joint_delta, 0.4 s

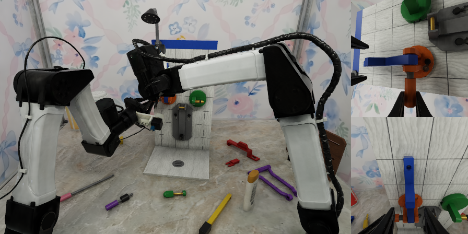R joints 57 112 97 -9 65 22, 397 38 296, 97 -16 -19, -17 -99 0, 41. L joints -20 112 42 89 22 95, 428 87 224, 70 -64 30, 34 -6 -94, 14. Camera -317 18 484, 92 -2 -40, -2 -100 1

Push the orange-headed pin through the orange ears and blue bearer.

R500500500500500500501 L497475499451533501486
